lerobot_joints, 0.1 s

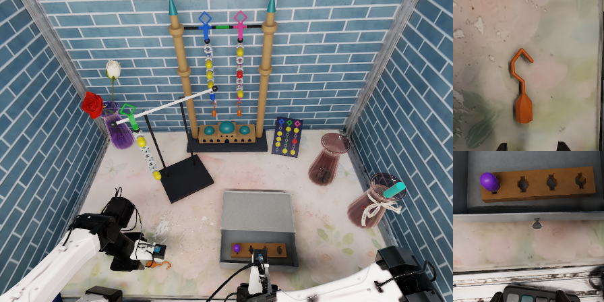R joints 101 81 59 -76 30 107, 45 -95 138, 52 -3 -86, -6 -100 -1, 38. L joints -9 62 36 -64 14 86, 136 244 74, -3 -24 -97, -100 9 1, 36. Camera -89 -39 847, 65 3 -76, 1 -100 -3
{"right_j1.pos": 101.0, "right_j2.pos": 81.2, "right_j3.pos": 59.4, "right_j4.pos": -76.1, "right_j5.pos": 30.0, "right_j6.pos": 106.6, "right_grip.pos": 41, "left_j1.pos": -8.6, "left_j2.pos": 61.5, "left_j3.pos": 36.0, "left_j4.pos": -63.9, "left_j5.pos": 14.0, "left_j6.pos": 85.9, "left_grip.pos": 39}

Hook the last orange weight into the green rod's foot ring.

{"right_j1.pos": 101.4, "right_j2.pos": 81.6, "right_j3.pos": 55.3, "right_j4.pos": -72.1, "right_j5.pos": 32.3, "right_j6.pos": 108.0, "right_grip.pos": 42, "left_j1.pos": -8.6, "left_j2.pos": 61.5, "left_j3.pos": 36.0, "left_j4.pos": -63.9, "left_j5.pos": 14.0, "left_j6.pos": 85.9, "left_grip.pos": 39}
